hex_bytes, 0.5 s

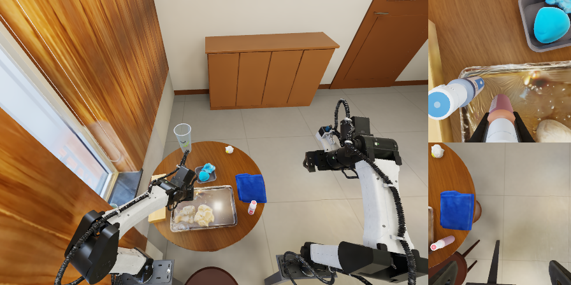R 365 560 384, -4 89 46, 100 1 6, 94. L -156 781 384, 0 90 44, 100 0 0, 23. Camera 871, -2 75 66, 100 3 0

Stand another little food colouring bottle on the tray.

80080080080080080000077771A8238358027B6D0F
